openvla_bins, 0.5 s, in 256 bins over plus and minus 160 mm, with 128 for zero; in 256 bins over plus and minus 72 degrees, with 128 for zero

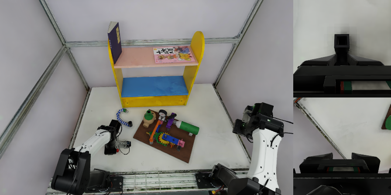R 488 174 704, 24 31 92, -89 -31 34, 42. L -220 330 837, -15 65 75, -12 -76 64, 17. Camera 877, -2 -65 -76

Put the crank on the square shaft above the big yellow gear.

128 128 128 128 128 128 118 127 111 107 128 128 128 18
